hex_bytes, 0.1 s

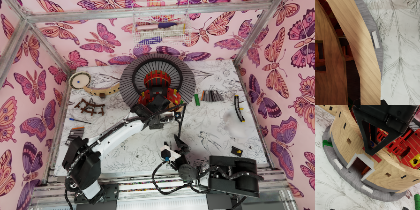R 55 763 183, -37 14 92, 72 -58 38, 61. L 2 749 291, 23 92 32, 9 31 -95, 16. Camera 869, -1 90 44, 100 1 0

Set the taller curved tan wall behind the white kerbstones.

8008008008008008005467FD80380B7F1800802FFF
